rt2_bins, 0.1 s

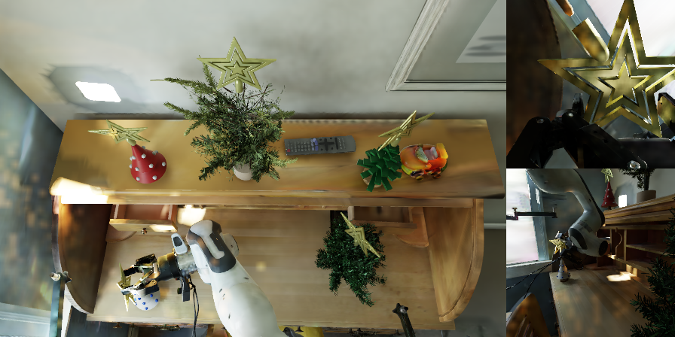R 375 511 267, -51 86 4, -68 -43 59, 70. Camera 295 53 1413, 40 12 -91, 20 -98 -4

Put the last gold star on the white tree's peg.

0 128 128 127 128 128 128 164
